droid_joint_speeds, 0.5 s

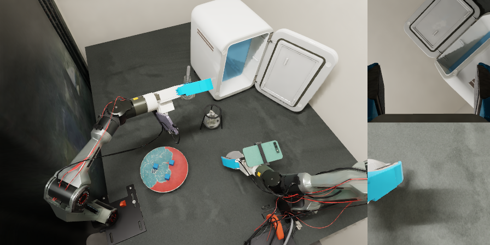R joints 57 67 -14 -79 38 -100, 228 -191 36, 63 18 -76, 27 -96 0, 119. L joints 46 82 -78 -78 40 -10, 358 -25 376, 43 -89 -13, 58 38 -72, 128. Camera -173 50 962, 54 -1 -84, -4 -100 -2

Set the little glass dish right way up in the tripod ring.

[0.01, 0.01, -0.01, 0.02, 0.01, -0.04, 0.38, 0.00, 0.00, 0.00, 0.00, 0.00, 0.00, 0.19]
